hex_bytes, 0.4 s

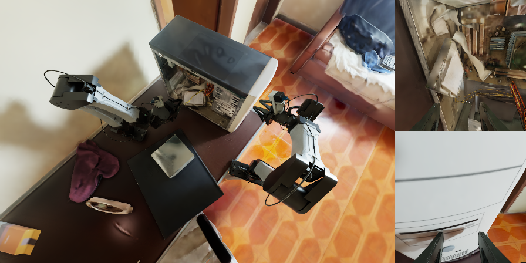R 270 575 324, -65 30 69, 72 -3 69, 45. L -108 678 391, 57 35 75, 25 -93 25, 50. Camera 767, -2 95 33, 100 2 0

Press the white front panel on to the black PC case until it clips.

7FD80A7CE81A80580D81B7FF7D181B7DA7FA7EF78A
